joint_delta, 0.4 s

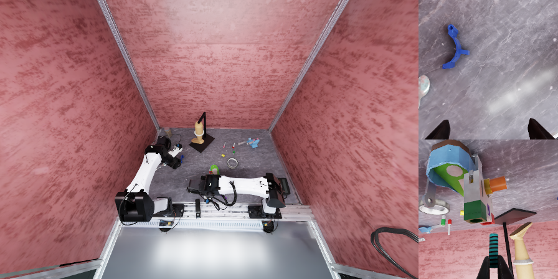R joints 83 106 91 -69 41 -93, 157 44 172, 67 -1 -74, 9 99 7, 8. L joints 1 73 64 -66 11 31, 256 279 167, 26 -18 -95, -51 -86 2, 74. Camera -130 52 873, 64 0 -77, 1 -100 1

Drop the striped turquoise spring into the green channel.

R506502480488528494492 L500500500500500500501
